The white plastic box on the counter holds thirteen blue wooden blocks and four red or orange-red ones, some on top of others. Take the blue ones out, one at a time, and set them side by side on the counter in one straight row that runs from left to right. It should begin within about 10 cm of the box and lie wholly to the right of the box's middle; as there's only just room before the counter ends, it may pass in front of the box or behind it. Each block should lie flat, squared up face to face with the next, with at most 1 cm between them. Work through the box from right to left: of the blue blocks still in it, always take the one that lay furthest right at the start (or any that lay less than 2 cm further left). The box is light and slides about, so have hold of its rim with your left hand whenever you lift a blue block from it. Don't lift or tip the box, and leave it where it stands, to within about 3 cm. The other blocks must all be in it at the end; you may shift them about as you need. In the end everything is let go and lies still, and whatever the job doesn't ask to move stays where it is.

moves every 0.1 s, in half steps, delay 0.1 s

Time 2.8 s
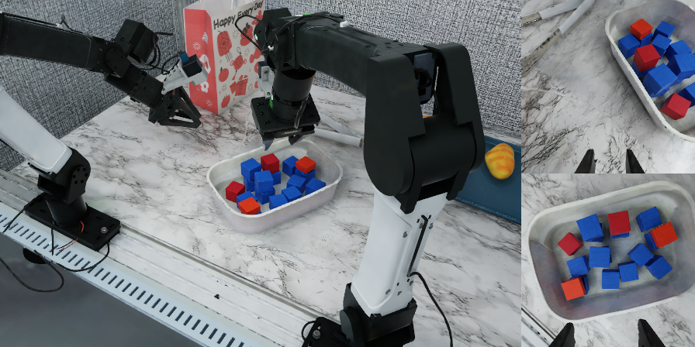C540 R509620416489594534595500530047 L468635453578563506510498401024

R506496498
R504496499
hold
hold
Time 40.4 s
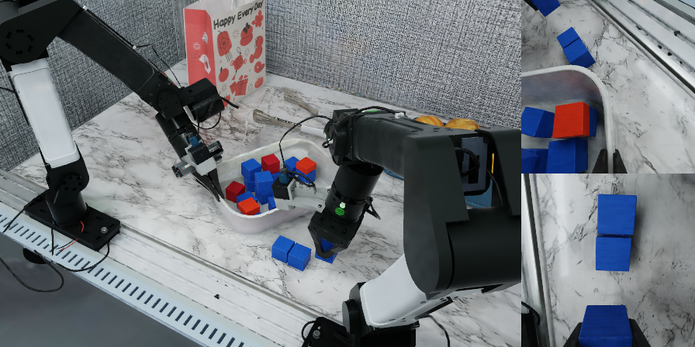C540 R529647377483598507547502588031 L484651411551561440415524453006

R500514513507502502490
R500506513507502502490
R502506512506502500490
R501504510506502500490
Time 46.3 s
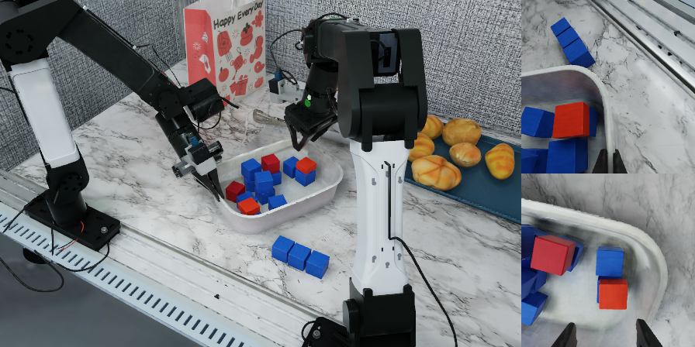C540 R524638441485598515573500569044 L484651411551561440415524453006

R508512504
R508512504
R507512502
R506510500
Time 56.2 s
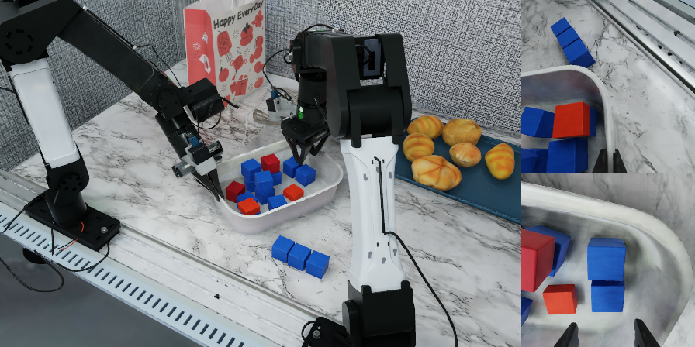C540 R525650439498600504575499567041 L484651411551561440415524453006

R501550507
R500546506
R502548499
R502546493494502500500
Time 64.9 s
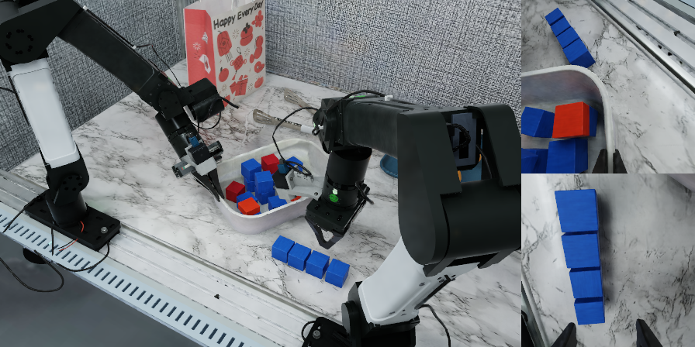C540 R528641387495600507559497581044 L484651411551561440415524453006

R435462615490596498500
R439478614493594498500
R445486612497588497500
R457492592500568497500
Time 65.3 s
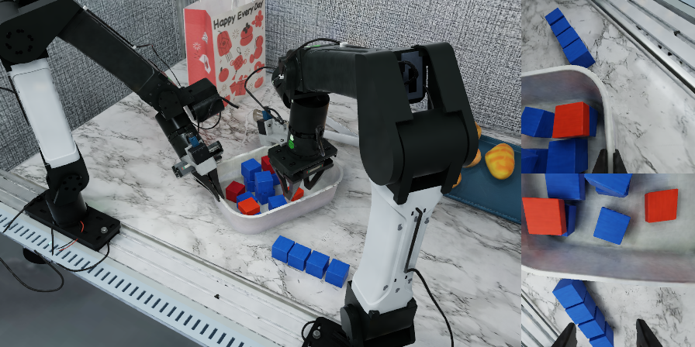C540 R515637407495600505587502550044 L484651411551561440415524453006

R467494575500550497500
R485510541500532497500
R500526516499518496500
R509534498498510494500
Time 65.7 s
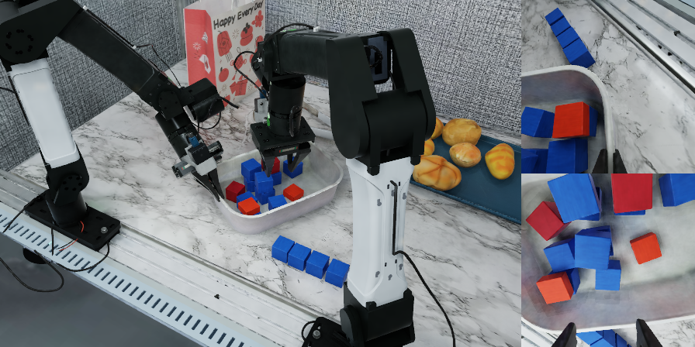C540 R510637416495600506595503532044 L484651411551561440415524453006

R509538495496504493500
R508528501499502493500
R508518504500500494500
R508512504502500493500
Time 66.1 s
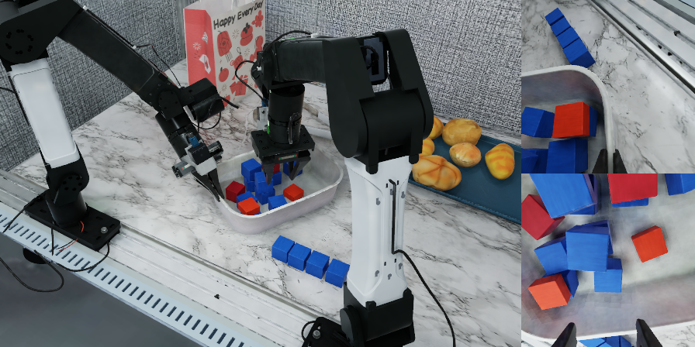C540 R510641415496600504595503530044 L484651411551561440415524453006

R508510504500500494500
R508510501500500494500
R508510501500500494500
R508510501
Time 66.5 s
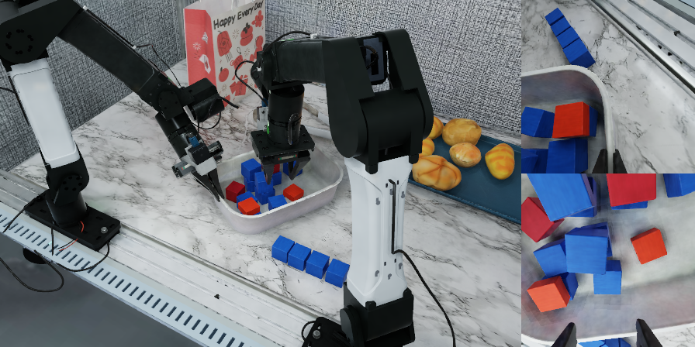C540 R510641416496600505595502530044 L484651411551561440415524453006

R506506500
R503504500
hold
hold
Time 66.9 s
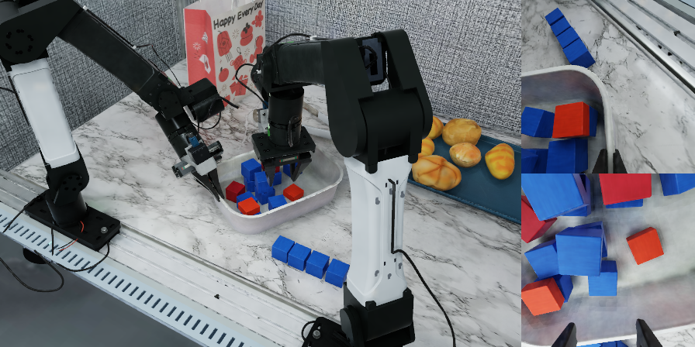C540 R511642416499600505595500530044 L484651411551561440415524453006

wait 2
R494526505501500502500
R489552509504498502500
R491570505
R494574505501500502500
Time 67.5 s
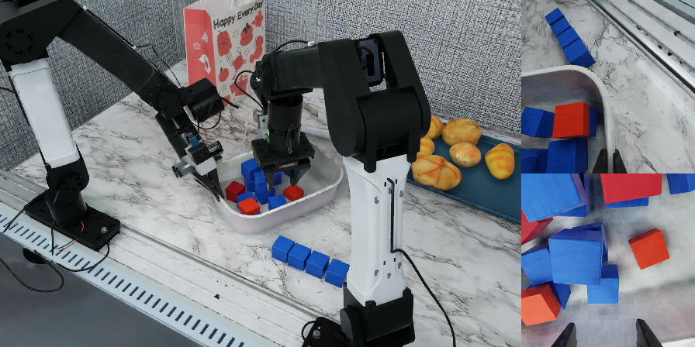C540 R511649415499600504595500531044 L484651411551561440415524453006

R493552511
R493534516505500503500
R494520515507500502500
R496518511
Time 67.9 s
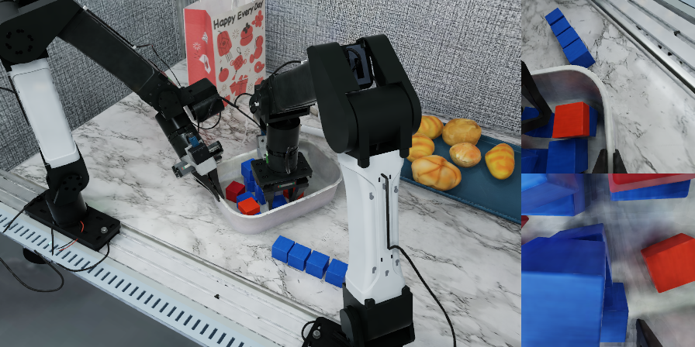C540 R511657415499600504595500531044 L484651411551561440415524453006

R497516505
R498516504
R498510504
R498504504
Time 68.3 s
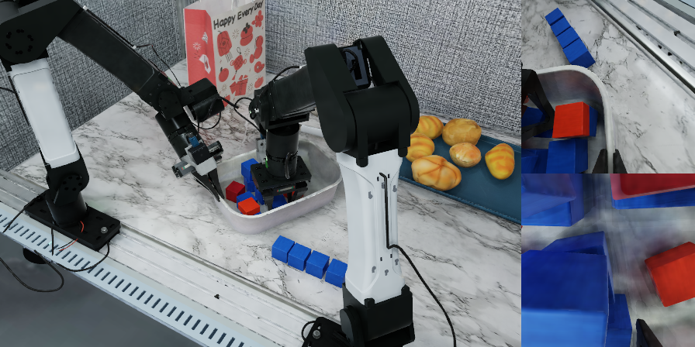C540 R510659415499600505595500531044 L484651411551561440415524453006

hold
hold
hold
hold
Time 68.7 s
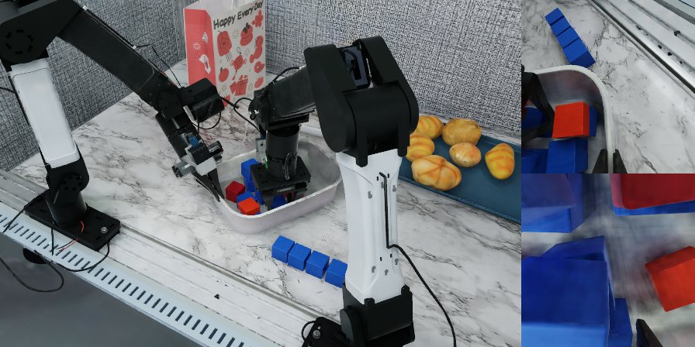C540 R510659416499600506595500531044 L484651411551561440415524453006

hold
R502500499497502500472
R502500499497502500472
R500500500498500501485
R500500500498500501486
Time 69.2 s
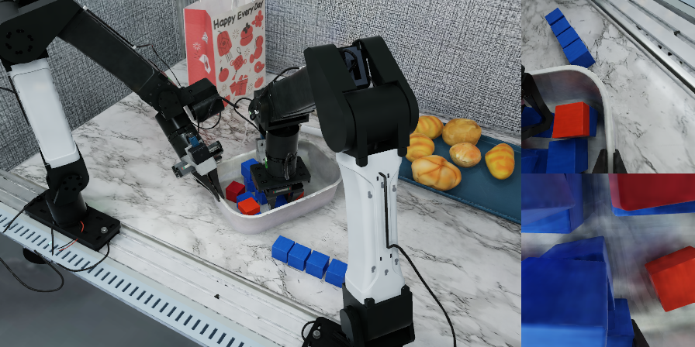C540 R510659416499600505595500530030 L484651411551561440415524453006

R500500503500500500486
R498500501500500500486
R502478493496500498490
R506458485493500498490
R506420485493500498490
R505388488
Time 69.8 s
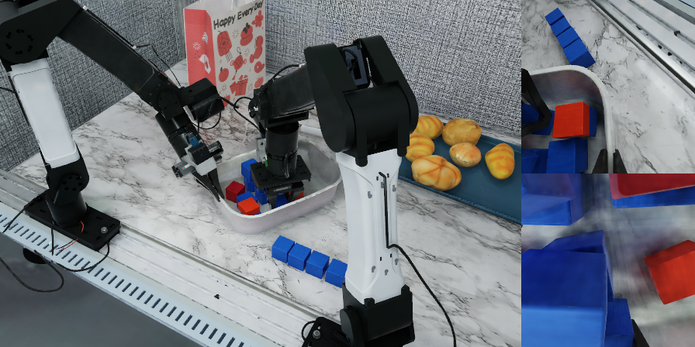C540 R511657415500600502595499530030 L484651411551561440415524453006

R508358488504496502490
R514338483510490505490
R545374436507472505490
R575418394503456503490
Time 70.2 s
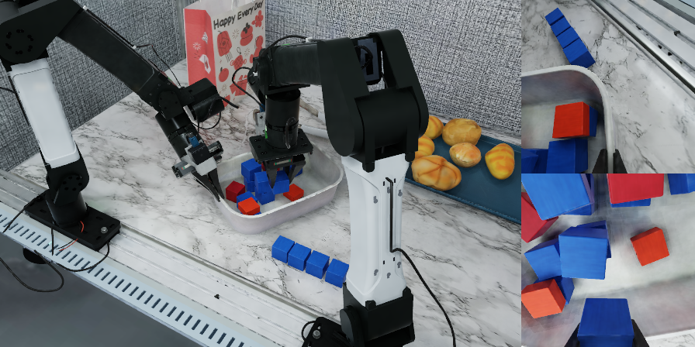C540 R511637415498600506594500534030 L484651411551561440415524453006

R600462358497438500490
R601484354496426498490
R590496368500418500490
R584506379504414502490
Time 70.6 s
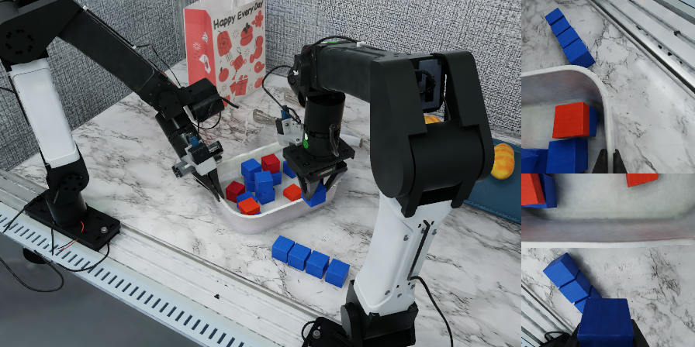C540 R529634393499600503582499557030 L484651411551561440415524453006

R574526390504418502490
R567540396504422502490
R551546420504436502490
R537544442507448502490
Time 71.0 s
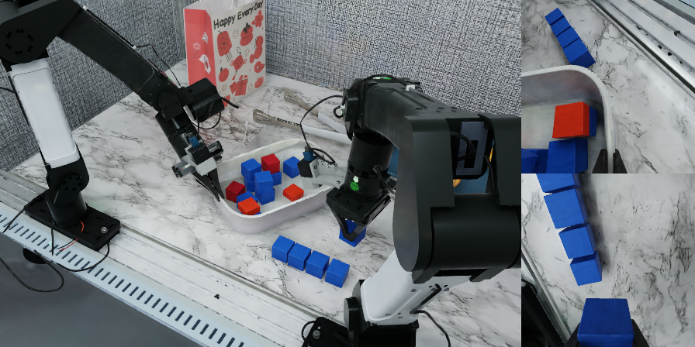C540 R542640374498600501562500579030 L484651411551561440415524453006

R516540473508462504490
R504538492508474504490
R494532500507482505490
R494526502507488505490
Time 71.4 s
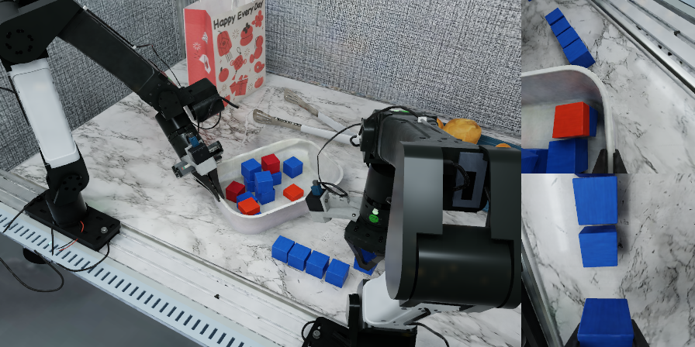C540 R545647370498600501551500586030 L484651411551561440415524453006

R494516502507492505490
R494508502504494505490
R493502501504496505490
R494500500504496505490
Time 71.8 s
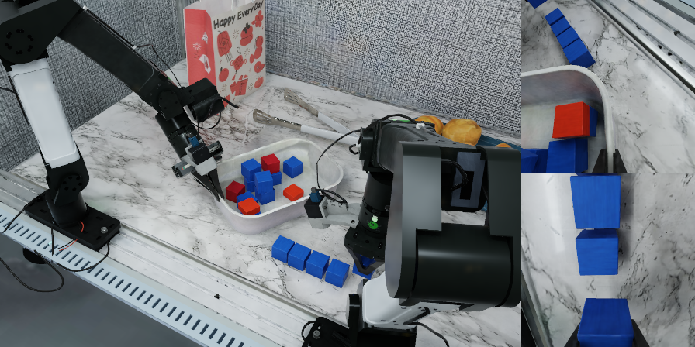C540 R545649370498600502549500587030 L484651411551561440415524453006

R493500498504496505490
R493500498504496505490
R495500497
R496498498
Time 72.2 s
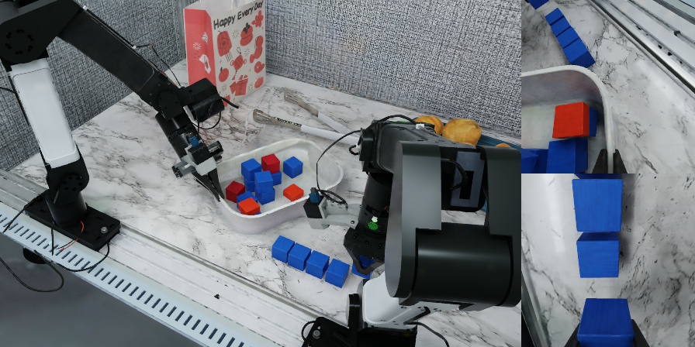C540 R544649370497600502548500588030 L484651411551561440415524453006

hold
hold
hold
hold
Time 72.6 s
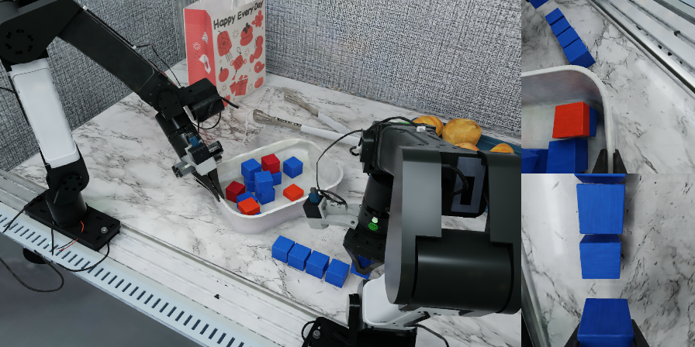C540 R544649370496600503548499588030 L484651411551561440415524453006

R498520501
R497538505503502500490
R492550506
R489550509
R489538515503502500490
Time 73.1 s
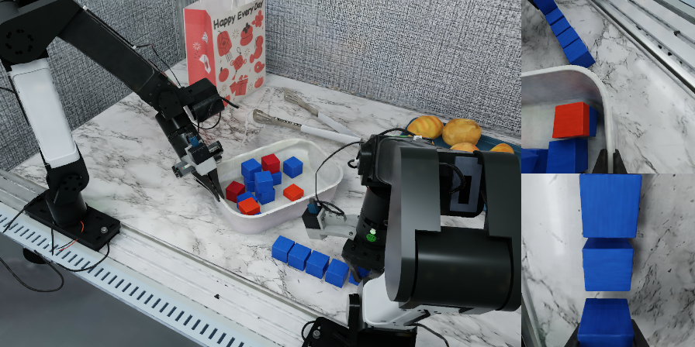C540 R543655369496600503547500588030 L484651411551561440415524453006

R492530515
R496522514
R498518507500504500490
R498512507
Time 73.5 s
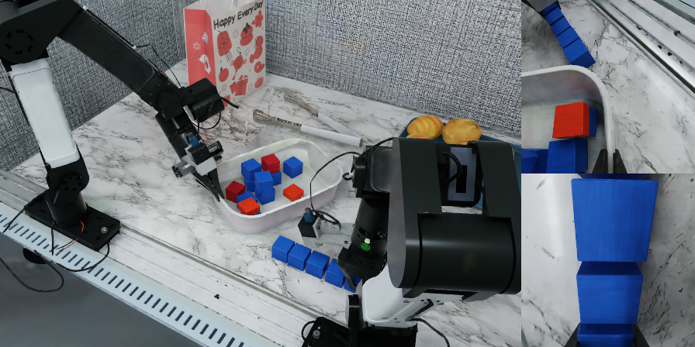C540 R543660370496600503547499588030 L484651411551561440415524453006

R498508504
R498504504
R498504504
R497504503
R498504504
R497504503
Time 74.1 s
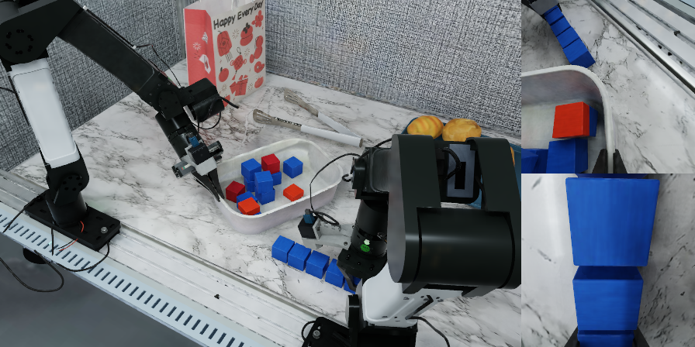C540 R543660370496600503547499588030 L484651411551561440415524453006

R498504501
R498504501
R498504501
R498504501
R497504500
R497504500
R497504500499502498515
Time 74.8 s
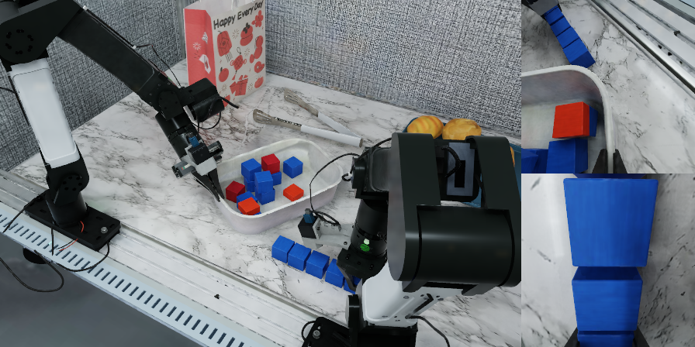C540 R542660370496600503548500588030 L484651411551561440415524453006

R497504500500502500515
R499504498500502500512
hold
hold
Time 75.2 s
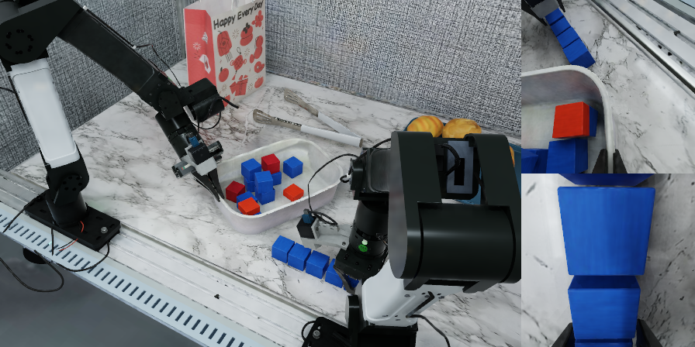C540 R542661370496600503548499588044 L484651411551561440415524453006

hold
R501476492494500500500
R500456482492500499500
R497418505497502500500
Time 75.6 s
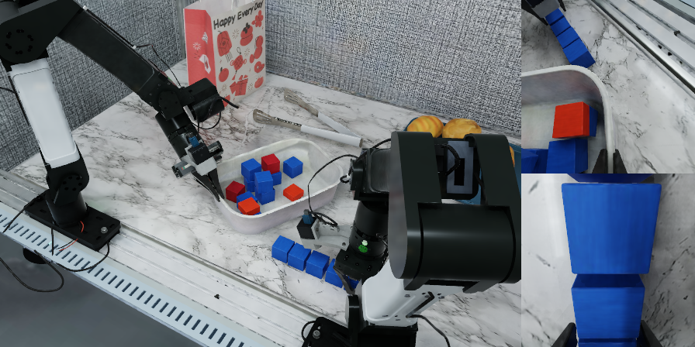C540 R542660369496600501548501588044 L484651411551561440415524453006

R493392532506502500500
R480396575505508503500
R468414601502514506500
R456438621499520508500
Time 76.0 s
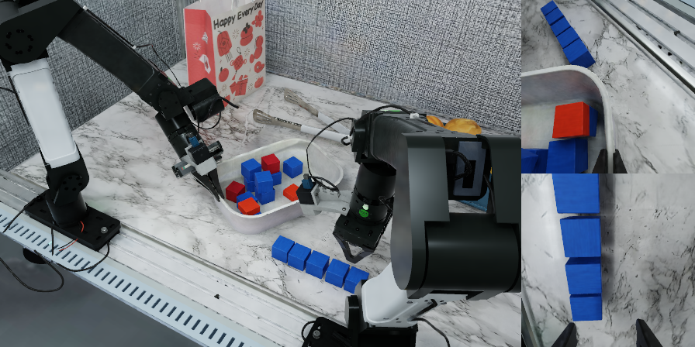C540 R540643381495600507550496587044 L484651411551561440415524453006

R453452634501526510500
R453458642505530509500
R454464649506530510500
R452476651506530510500
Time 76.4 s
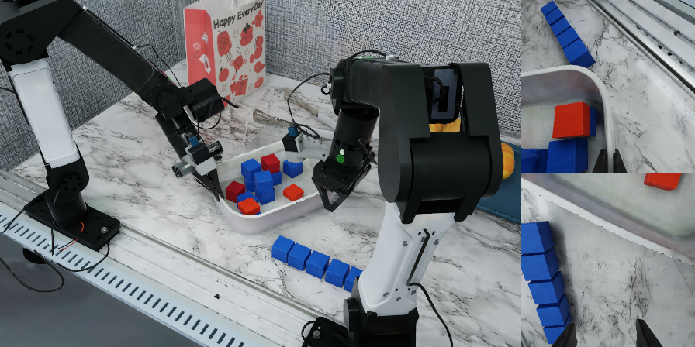C540 R532637404492599508560498580044 L484651411551561440415524453006

R452484648506530510500
R456490642505528509500
R460492636505526509500
R466494623504524507500
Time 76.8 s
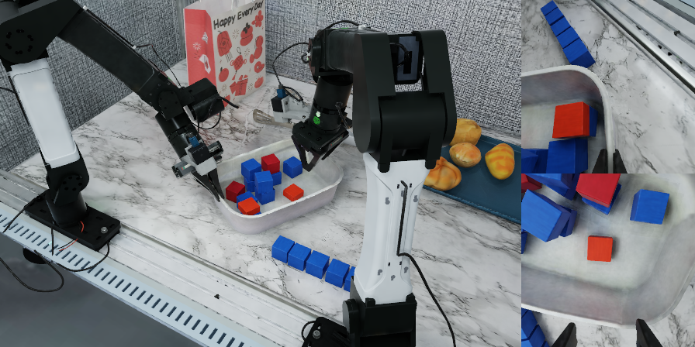C540 R525636428488598513570499571044 L484651411551561440415524453006

R465496611504520505500
R470496594504514505500
R474496580505510503500
R485512547501506502500
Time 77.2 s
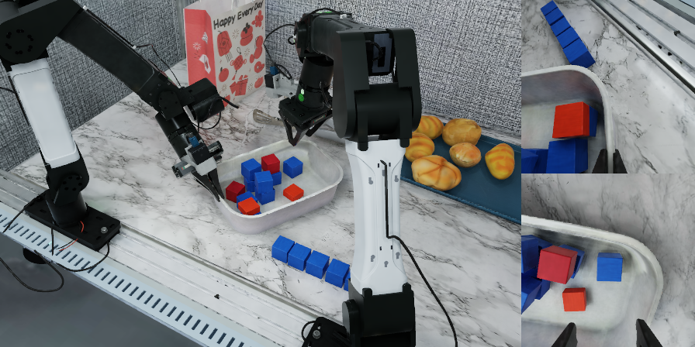C540 R520636445487598517576499565044 L484651411551561440415524453006

R494528521
R498536501
R497538500
R495526504
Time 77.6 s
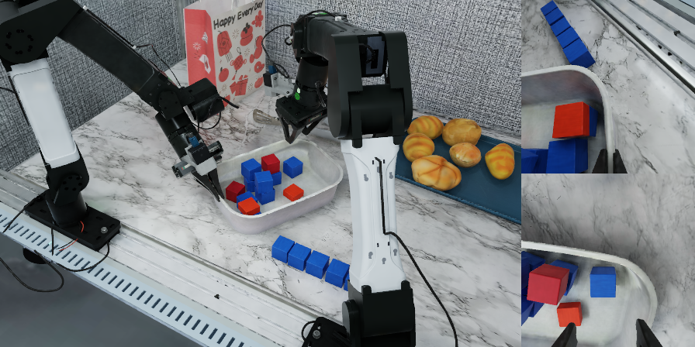C540 R520640446487598515577500564044 L484651411551561440415524453006

R496512511
R496502514
R496502511
R496504508
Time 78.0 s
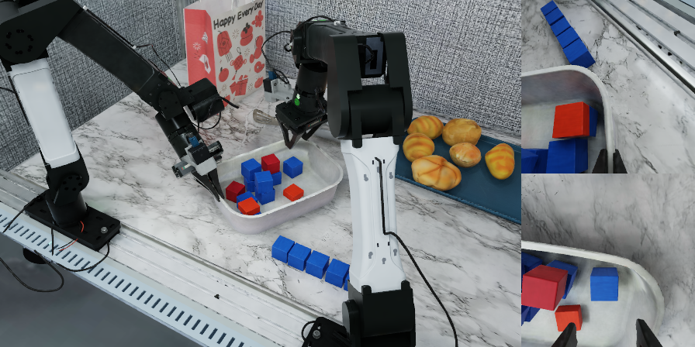C540 R520641446487598516577500564044 L484651411551561440415524453006

R496504508
R498504507
R498504504
R500504503
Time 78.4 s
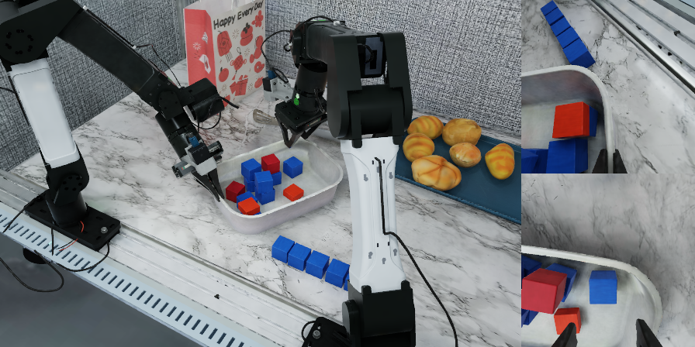C540 R520641447487598517577499564044 L484651411551561440415524453006

R500504500
R500504500
R500504500
R500504500
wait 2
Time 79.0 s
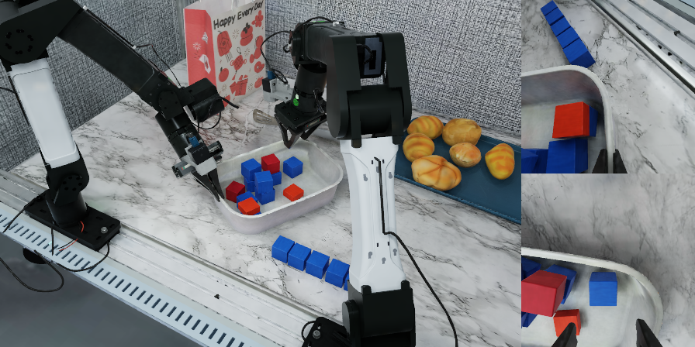C540 R520642447487598517577499564044 L484651411551561440415524453006

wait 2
R498524504
R494550508503500500500
R495572504
R497582500499500498500
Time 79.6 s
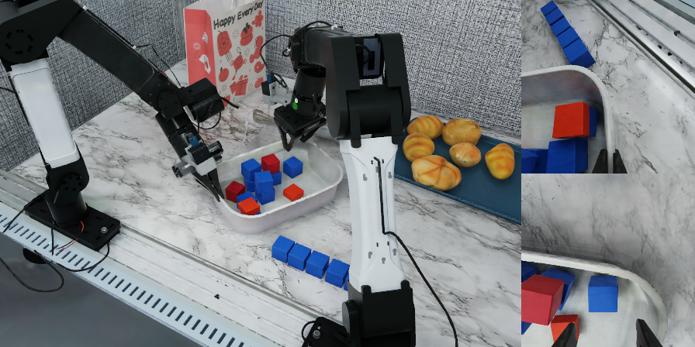C540 R519648447487598516576499565044 L484651411551561440415524453006

R500562506
R498540513
R499524511506502500500
R499522508
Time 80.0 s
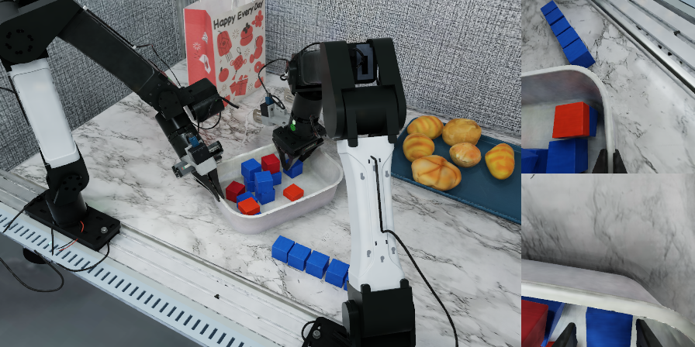C540 R519656447487598515576500565044 L484651411551561440415524453006

R501522504
R503524500
R503516500
R503508500
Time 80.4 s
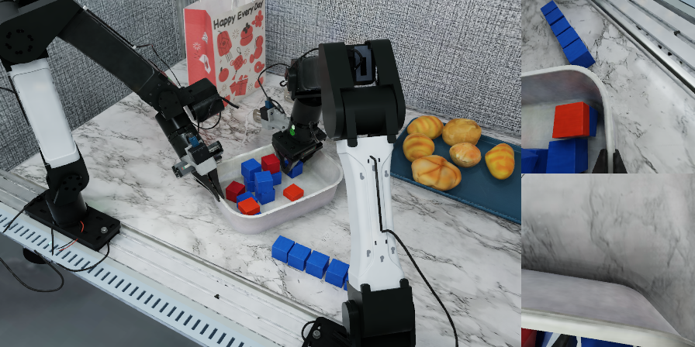C540 R519659447487598516576500565044 L484651411551561440415524453006

R501504502
hold
R502504499
R502504499
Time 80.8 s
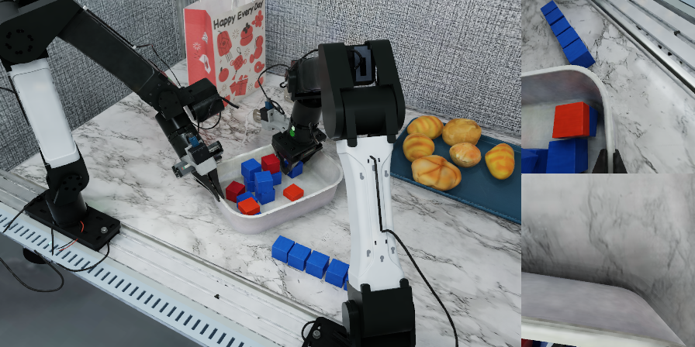C540 R519659447487598517576499565044 L484651411551561440415524453006

R503504497
hold
hold
hold
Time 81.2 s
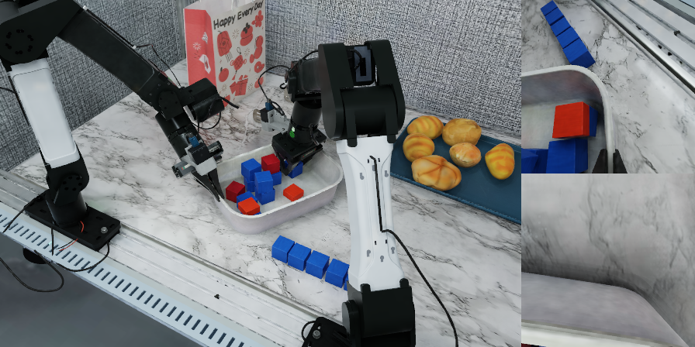C540 R519660447487598516577499564044 L484651411551561440415524453006

hold
hold
R501498502500500500472
R500498500500500500472
R500498500500500500485
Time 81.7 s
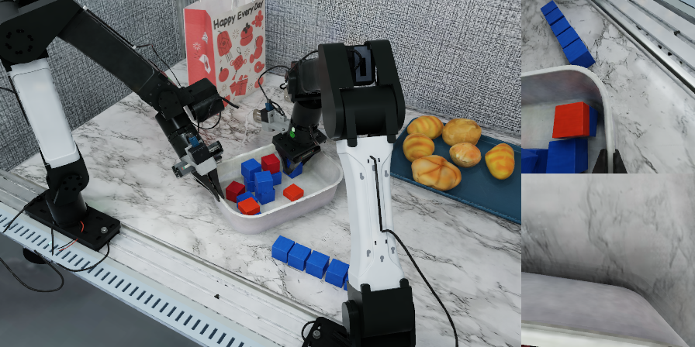C540 R519660447487598516577499564030 L484651411551561440415524453006

R500498500500500500486
R500498500500500500486
R500498500500500500486
R502490496497500500490
R502480493494500500490
R502460490
R501442492
R500414500
